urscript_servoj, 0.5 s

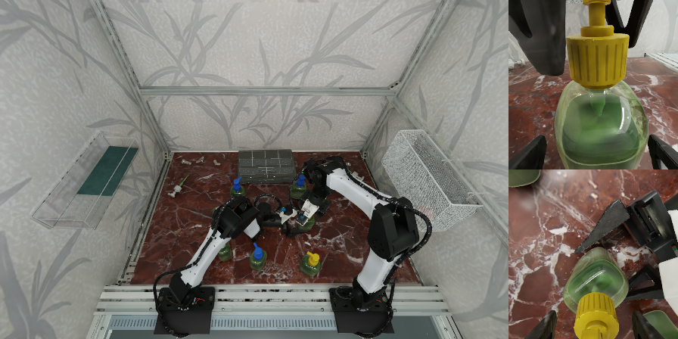R joints 23 104 84 -73 -7 -117, 284 -156 119, -10 10 -99, 63 77 1, 60. L joints -44 145 63 80 48 3, 287 -142 39, -4 -100 -2, -100 4 0, 83. Camera -115 56 886, 64 1 -77, 1 -100 -1
servoj([0.4091, 1.8151, 1.4706, -1.2813, -0.1308, -2.0458]) # right
rq_move(91) # right
servoj([-0.7715, 2.5251, 1.0977, 1.3942, 0.8424, 0.0507]) # left
rq_move(27) # left

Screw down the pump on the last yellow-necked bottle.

servoj([0.4119, 1.8187, 1.4699, -1.2785, -0.1309, -2.0458]) # right
rq_move(102) # right
servoj([-0.7715, 2.5252, 1.0957, 1.3997, 0.8458, 0.0506]) # left
rq_move(40) # left
